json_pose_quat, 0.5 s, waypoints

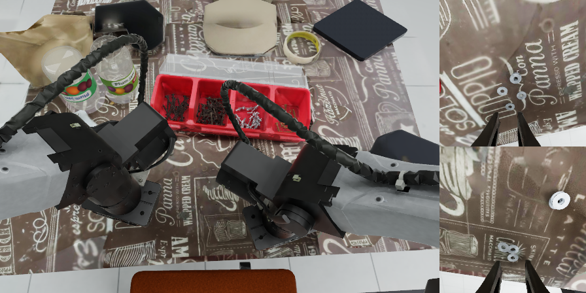R 147 -105 20, 0 1 -100, 27 -96 0, 27. L 189 123 33, 3 -2 -100, -32 -95 1, 22. Camera 54 0 559, 43 -4 -90, -5 -100 2
{"right": {"position": [0.147, -0.105, 0.020], "rotation": [0.003, -0.991, -0.135, -0.002], "gripper": 0.027}, "left": {"position": [0.189, 0.123, 0.033], "rotation": [0.008, 0.986, -0.163, 0.014], "gripper": 0.022}}

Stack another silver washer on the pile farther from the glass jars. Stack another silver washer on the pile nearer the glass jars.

{"right": {"position": [0.148, -0.103, 0.020], "rotation": [0.005, -0.991, -0.131, -0.004], "gripper": 0.028}, "left": {"position": [0.183, 0.123, 0.023], "rotation": [0.003, 0.985, -0.174, 0.007], "gripper": 0.024}}
